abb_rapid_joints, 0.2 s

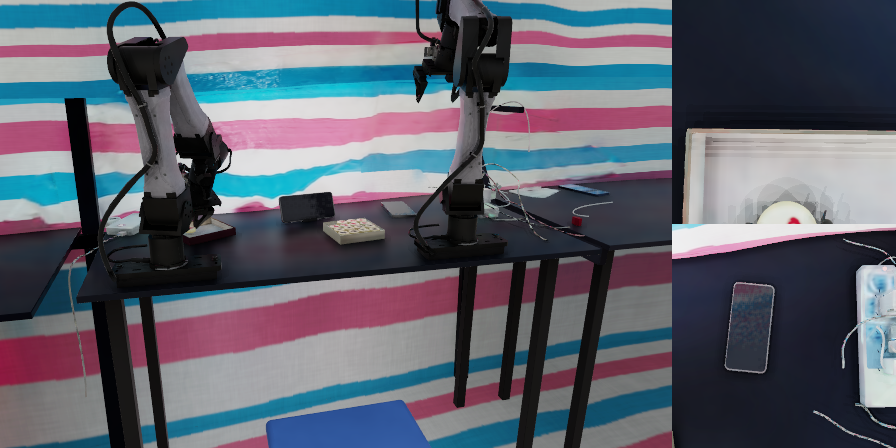R joints -14 77 99 -84 -6 -12, 274 -357 324, 49 -1 -87, 0 -100 1, 92. L joints -21 81 31 -21 -22 -45, 264 278 26, 42 25 -87, 48 -88 -2, 24. Camera -940 205 377, 93 -23 -29, -24 -97 0
T_ROB_R: MoveAbsJ [-14.3,76.9,99.2,-84.2,-6.0,-12.0], vmax, fine, tool0;
T_ROB_R: g_MoveTo 91.8;
T_ROB_L: MoveAbsJ [-21.1,81.4,31.1,-21.0,-22.2,-45.4], vmax, fine, tool0;
T_ROB_L: g_MoveTo 24.3;

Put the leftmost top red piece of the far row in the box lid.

T_ROB_L: g_MoveTo 20.6;
